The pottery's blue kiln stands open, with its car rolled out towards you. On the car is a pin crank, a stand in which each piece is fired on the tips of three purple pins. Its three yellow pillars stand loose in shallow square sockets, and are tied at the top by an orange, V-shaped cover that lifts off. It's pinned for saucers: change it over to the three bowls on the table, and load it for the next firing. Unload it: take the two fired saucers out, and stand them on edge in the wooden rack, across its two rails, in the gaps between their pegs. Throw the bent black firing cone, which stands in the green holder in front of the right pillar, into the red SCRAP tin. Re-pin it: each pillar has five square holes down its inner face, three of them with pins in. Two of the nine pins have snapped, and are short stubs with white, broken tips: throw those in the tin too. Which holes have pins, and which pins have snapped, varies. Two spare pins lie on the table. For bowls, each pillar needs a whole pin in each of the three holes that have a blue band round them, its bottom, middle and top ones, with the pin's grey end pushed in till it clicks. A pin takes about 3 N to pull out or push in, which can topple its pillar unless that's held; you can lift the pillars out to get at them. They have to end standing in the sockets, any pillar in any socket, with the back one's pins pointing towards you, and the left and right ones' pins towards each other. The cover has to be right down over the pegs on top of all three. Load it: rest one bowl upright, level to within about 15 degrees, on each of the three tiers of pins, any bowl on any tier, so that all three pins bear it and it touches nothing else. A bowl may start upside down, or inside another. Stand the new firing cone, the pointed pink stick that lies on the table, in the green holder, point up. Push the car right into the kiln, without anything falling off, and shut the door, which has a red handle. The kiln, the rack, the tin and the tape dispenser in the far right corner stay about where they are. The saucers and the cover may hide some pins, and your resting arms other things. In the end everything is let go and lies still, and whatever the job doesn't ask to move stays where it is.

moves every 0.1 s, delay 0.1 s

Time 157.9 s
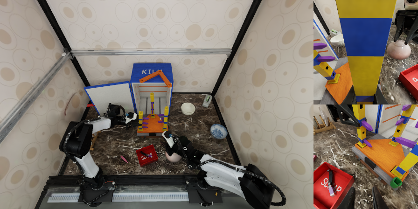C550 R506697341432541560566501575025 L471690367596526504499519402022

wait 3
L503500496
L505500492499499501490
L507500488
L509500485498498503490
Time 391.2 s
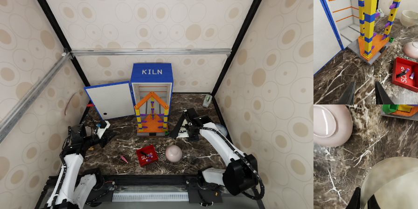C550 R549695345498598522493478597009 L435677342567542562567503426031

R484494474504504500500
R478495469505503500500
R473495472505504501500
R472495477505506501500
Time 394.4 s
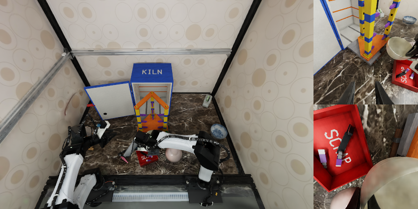C550 R494709334496595530493470595009 L435677342567542562567503426031

R497491509504499503500
R497491508504499503500
R498491508504499503500
R498491508504500503500
R498491508504500503500
R498491508504500503500
R498491507504500503500
R499491507503500502500
R499491507503500502500
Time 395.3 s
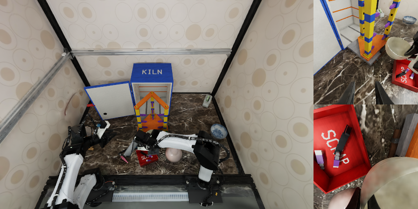C550 R493709335496595531493469595009 L435677342567542562567503426031

R499491507503500502500
R499491507504500503500
R499490507504500503500
R499490507504500503500
R499490507503500503500
R499491507503500502500
R499490507503500503500
R499490507503500503500
R499490507504499503500
R498490506504499503500
R498490506503499503500
R499491506503500503500
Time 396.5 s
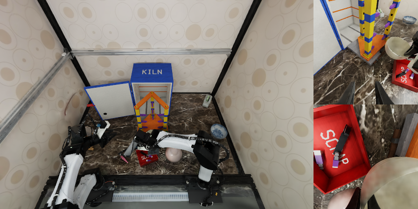C550 R493710335496595531493469595009 L435677342567542562567503426031

R499491506503500503500
R499491506503500503500
R499491506503500503500
R499491506503500503500
R499491505503500502500
R499491504503500502500
R499492503503500502500
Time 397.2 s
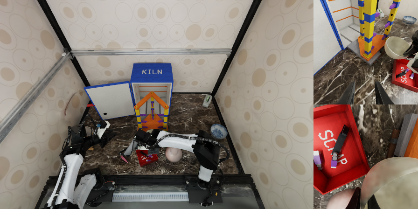C550 R493709336495595531493469595009 L435677342567542562567503426031

R499492503503500502500
R499492503503500502500
R500492503
R500493503
R500494502
R500496502
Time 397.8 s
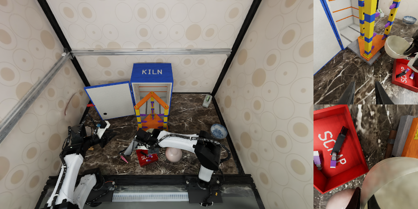C550 R493708337494595532493468594009 L435677342567542562567503426031

R500497502
R500497501
R500497501
R500497501
R500497501
R500497501
R500497501
R500498501
hold
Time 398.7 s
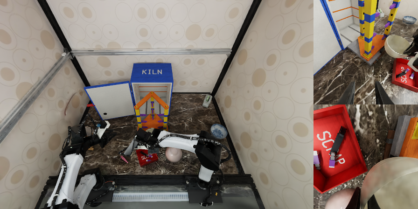C550 R493708337494594533494466594009 L435677342567542562567503426031

hold
hold
R500500508
R500499517
R500499526
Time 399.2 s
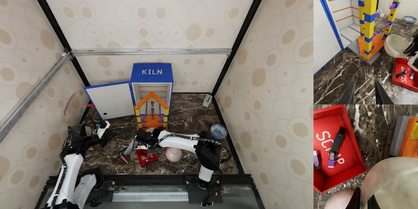C550 R493707338494594534494466594009 L435677342567542562567503426031

R497499530
R494501530
R492505528498498499500
R493507526497498498500
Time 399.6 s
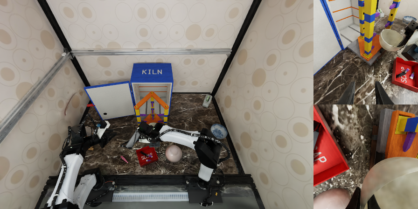C550 R495705346494593536496464593009 L435677342567542562567503426031

R493506526497498499500
R494506525497498499500
R495507523497498499500
R495507515496498499500
